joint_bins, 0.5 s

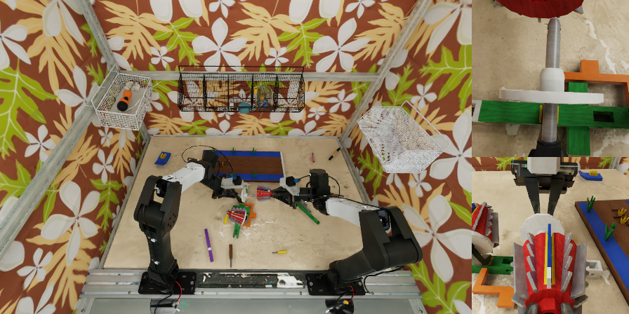R joints 9 89 38 14 -65 -38, 302 -97 130, 18 94 -28, 98 -18 5, 16. L joints -19 110 75 -44 45 75, 323 69 78, -11 -71 -70, -99 15 0, 13. Camera -109 64 874, 63 0 -78, 0 -100 1

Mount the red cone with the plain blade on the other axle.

128 127 127 131 128 130 0 128 128 128 128 128 128 0
